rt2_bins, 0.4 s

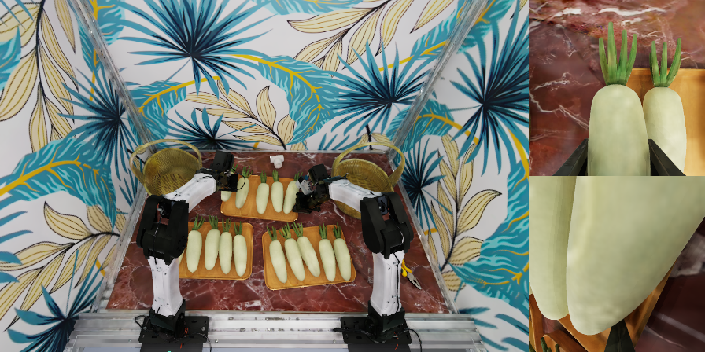R 409 -89 21, 10 53 -84, 15 -84 -51, 0. L 502 180 74, 55 -6 -83, -8 -100 2, 49. Camera -100 37 889, 62 0 -79, 0 -100 1

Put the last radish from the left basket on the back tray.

0 128 128 128 128 128 128 255 127 128 127 128 129 129 180
